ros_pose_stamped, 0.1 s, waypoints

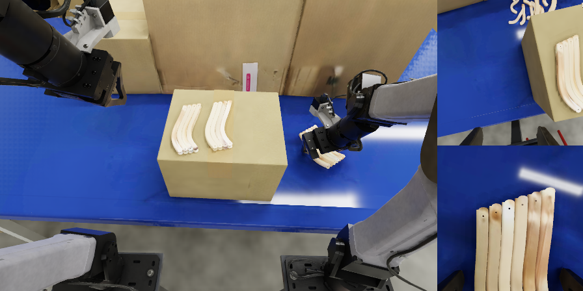R 320 -269 15, 32 10 -94, 29 -96 0, 92. L 225 196 284, 42 -11 -90, -25 -97 0, 52. Camera -79 1 556, 59 2 -80, 2 -100 -1
right_pose: {position: {x: 0.3200, y: -0.2686, z: 0.0147}, orientation: {x: -0.974, y: -0.146, z: -0.171, w: 0.027}}
right_gripper: {position: 0.0920}
left_pose: {position: {x: 0.2248, y: 0.1959, z: 0.2843}, orientation: {x: 0.967, y: -0.124, z: 0.220, w: 0.030}}
left_gripper: {position: 0.0518}

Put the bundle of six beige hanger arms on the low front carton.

right_pose: {position: {x: 0.3188, y: -0.2692, z: 0.0141}, orientation: {x: -0.976, y: -0.136, z: -0.169, w: 0.022}}
left_pose: {position: {x: 0.2257, y: 0.1955, z: 0.2851}, orientation: {x: 0.967, y: -0.123, z: 0.221, w: 0.029}}
left_gripper: {position: 0.0530}
